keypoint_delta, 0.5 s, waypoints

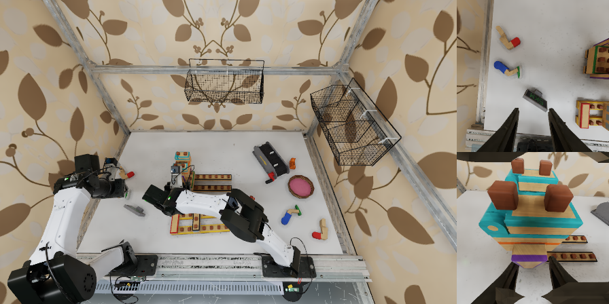R -202 735 420, 3 51 86, 100 -5 -1, 47. L -439 687 357, -3 91 41, 100 0 8, 47. Camera 867, 0 78 63, 100 0 0

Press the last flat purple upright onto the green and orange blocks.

R498493501490496502499501502 L500500500505500500496500500
